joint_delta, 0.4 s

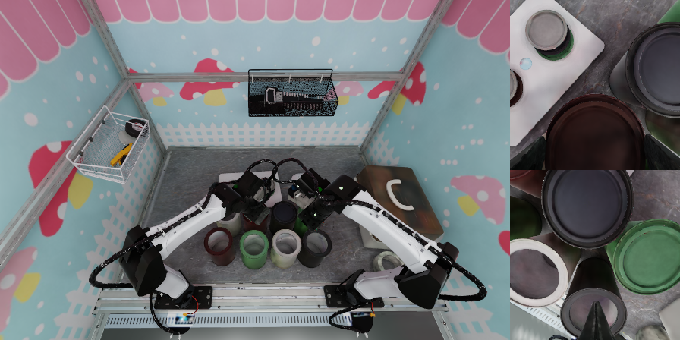R joints 41 80 82 -82 0 0, 199 -134 203, 13 11 -98, 65 -76 0, 0. L joints -44 87 74 -48 -1 0, 272 42 164, 35 -33 -88, -69 -72 0, 88. Camera -115 47 878, 63 0 -78, -1 -100 0

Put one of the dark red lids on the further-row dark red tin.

L502515504492503500499
